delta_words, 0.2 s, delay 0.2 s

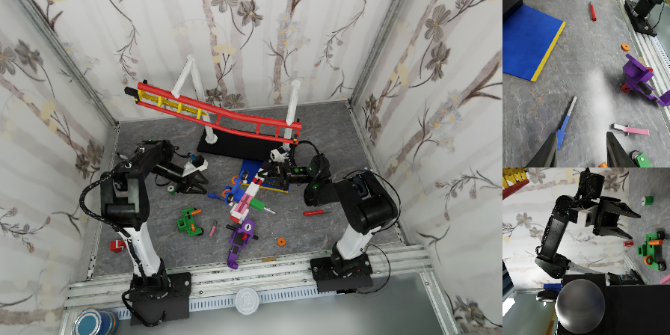R 18 759 411, -100 -5 -4, -5 99 -10, 19. L -189 850 420, 80 57 -19, -2 -29 -96, 44. Camera 961, -2 86 51, 100 2 0

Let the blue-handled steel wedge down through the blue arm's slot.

R right 0 tipaway 0 close 15 L left 14 down 37 away 10 tipaway 11 cw 12 tipleft 6 close 1
